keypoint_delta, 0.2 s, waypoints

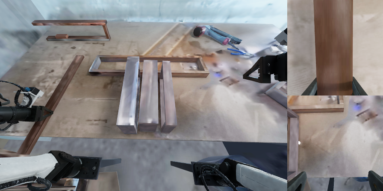R 366 246 213, 1 88 47, 100 1 -5, 94. L -498 481 191, 6 91 40, 100 -4 -7, 46. Camera 550, -1 86 51, 100 1 0

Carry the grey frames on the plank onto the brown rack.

R500500500 L500468492462494517554490515
